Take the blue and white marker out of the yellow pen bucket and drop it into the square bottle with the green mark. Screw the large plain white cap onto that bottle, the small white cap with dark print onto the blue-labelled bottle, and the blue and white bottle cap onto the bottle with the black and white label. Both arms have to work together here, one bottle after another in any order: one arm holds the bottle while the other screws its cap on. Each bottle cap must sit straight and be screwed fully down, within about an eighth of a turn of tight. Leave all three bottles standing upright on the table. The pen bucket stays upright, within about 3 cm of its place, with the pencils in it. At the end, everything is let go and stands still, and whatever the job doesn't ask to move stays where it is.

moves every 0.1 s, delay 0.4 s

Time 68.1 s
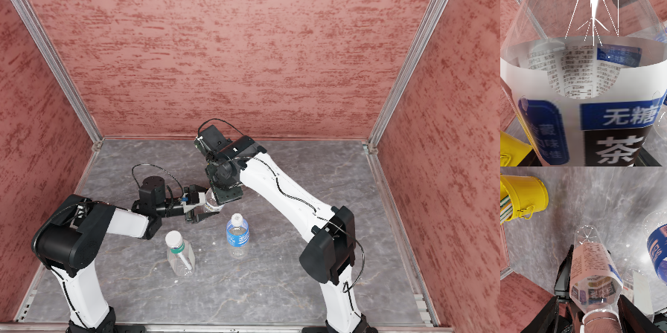C551 R483665369475592529536537414055 L478689374594519527517540410060

R579458503507510503500 L464485543483493482490
R573462497507510503500 L456490546483493482490
R568465492506511502500 L454496541482494483490
R553469486505508501500 L466503527486497487490
R540473482504506501500 L477506515490499490490
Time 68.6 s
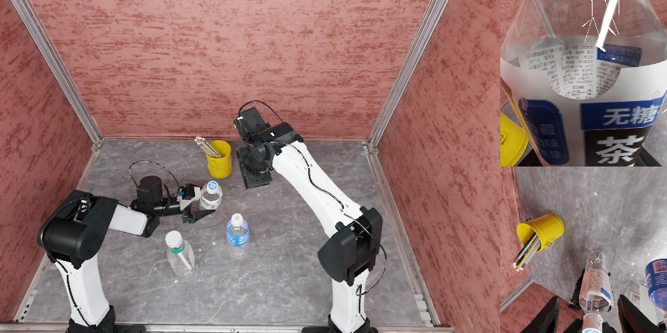C551 R507658381476589538523543413055 L471693382594517530526523406060

R522479479 L491506505495501494490
R511483478 L497506502498501496490
R506485479 L497505502
R505486478 L497506503500499498490
R505486478 L497504503
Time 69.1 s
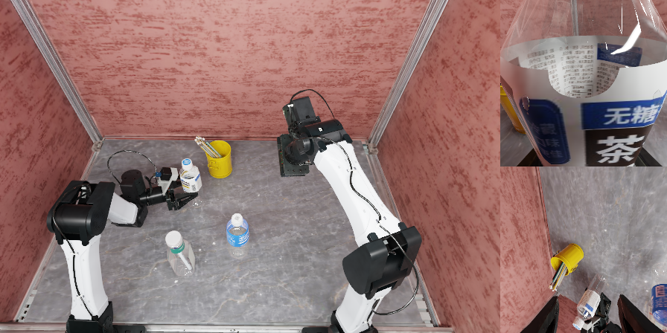C551 R527651384480585549508551414055 L457696393594509534534501406060

R505486477 L496504504
R506488478 L496504504498498499490
R505493482497499499500 L496504504497498499490
R503500488496499499500 L496504503497498499490
R501504494496499499500 L496504503497498499490
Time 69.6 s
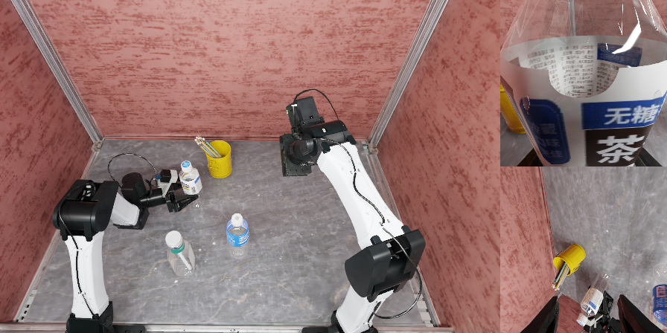C551 R527649384479584550508552415055 L458698392594507532532502405060

R500503498 L496504503498498500490
L497504503498498500490
R500500503 L497504502
R499500503 L498504502
R499501503 L498504501
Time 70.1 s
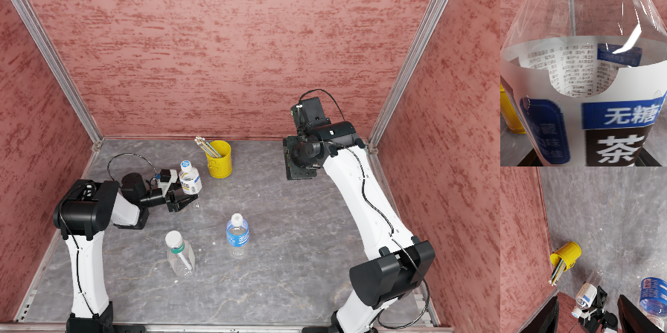C551 R529647378479586547510550414055 L458698393594506532532501405060

R499503503 L499504501
R500503503 L499504500
R500502502 L499503500
L499503500
L499503500
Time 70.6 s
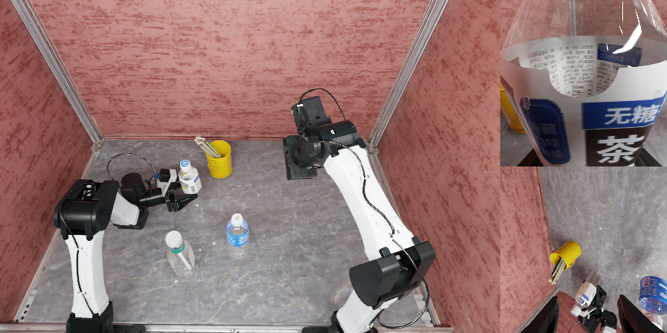C551 R528647379479585548510550414055 L457698393594506533533501406060

L500503500
L500503500
L500503500
L500503500
L500502500
L500502500
L500502500
L500502500
L499502500
L500502500
L500502500
L500502500
L499502500
L499502500499500500532
L499502500499500500532
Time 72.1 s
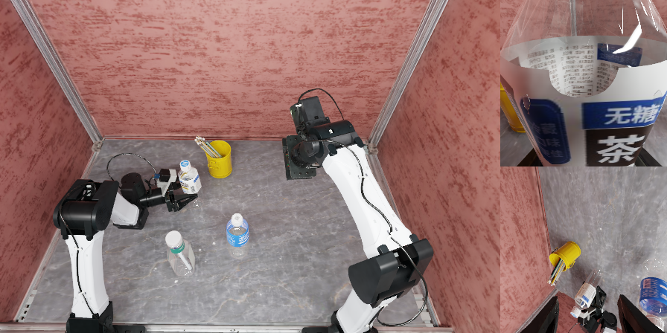C551 R528647379479586547510550414055 L457698393594506533533501406060

L499500499500500500528
L503485497507503499500
L495477494512504499500
L485479490513503499500
L467483482511501499500
L455483477510499499500
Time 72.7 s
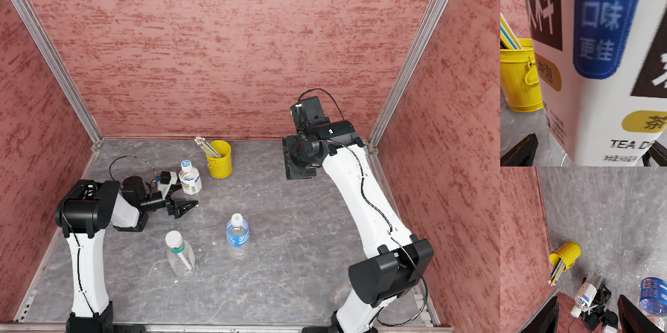C551 R528647379479586547510550414055 L456704393593510536537492407091

L461480478510500499500
L473475482512502500500
L492471489514505500500
L502471492514507501500
L505473495513507501500
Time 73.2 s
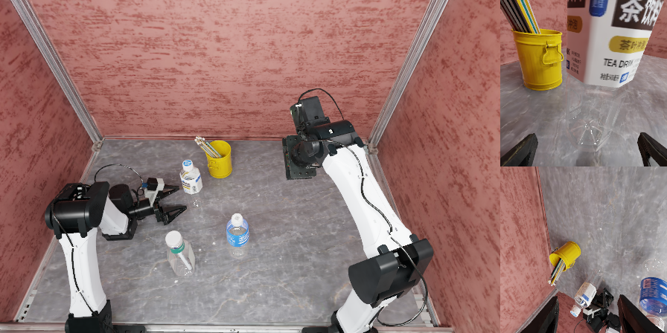C551 R528647379479586547510550414055 L440708388589511544545487412091

L505474496512507501500
L505475497511506501500
L505476497511506501500
L504479498510505501500
L503487498507504500500
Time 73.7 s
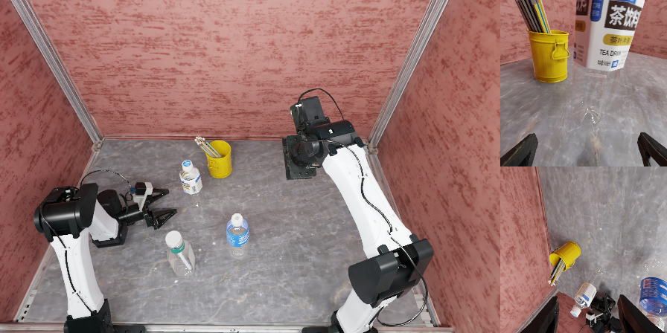C551 R528647379479586547510550414055 L437706386589510545546489412091

L503495499503502500500
L502499500
hold
hold
hold
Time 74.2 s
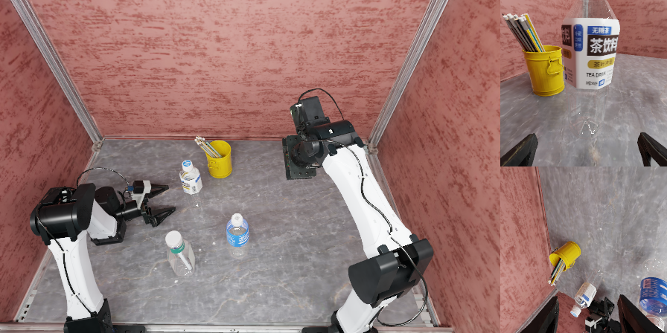C551 R528647379479586547510550414055 L438700385591506541541499409091

hold
hold
hold
L499501502
hold
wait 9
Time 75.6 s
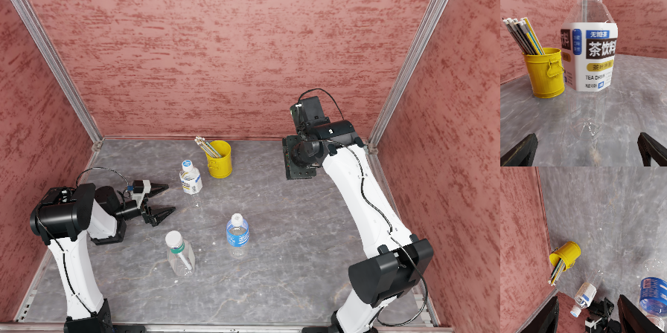C551 R528647379479586547510550414055 L438700385591506541542499409091

hold
hold
hold
hold
hold
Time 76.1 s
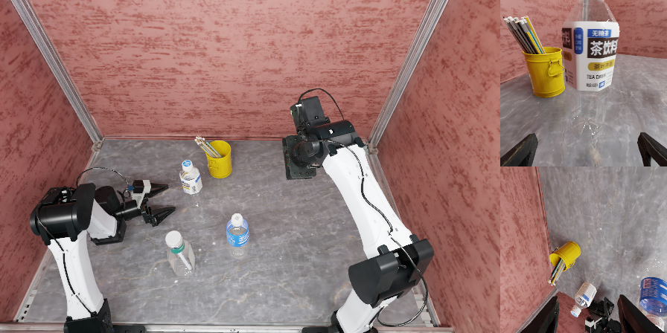C551 R528647379479586547510550414055 L438700385591506542542498409091

done
